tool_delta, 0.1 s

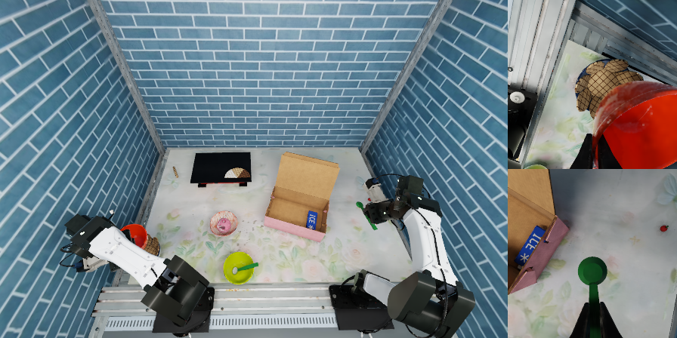R 428 709 389, -13 88 45, 96 1 27, 11. L -390 714 234, -11 98 17, -45 -20 87, 6. Camera 889, 1 77 64, 100 -1 0

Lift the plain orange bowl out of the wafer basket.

R500500500500500500489 L486520482506497511494
